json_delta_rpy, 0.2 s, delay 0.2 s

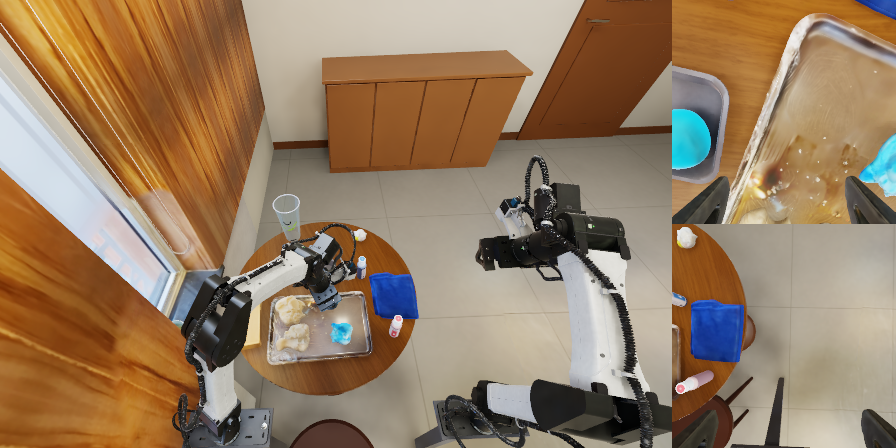R 272 -351 311, 46 2 -89, 3 -100 -1, 94. L 318 60 71, 9 -21 -97, -91 -42 0, 78. Camera -100 26 871, 66 0 -75, -3 -100 -3

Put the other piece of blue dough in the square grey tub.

{"left": {"position": {"x": -21.1, "y": -7.9, "z": -2.6}, "rotation": {"roll": 0.1, "pitch": 0.0, "yaw": -6.9}, "grip": 0.87}}
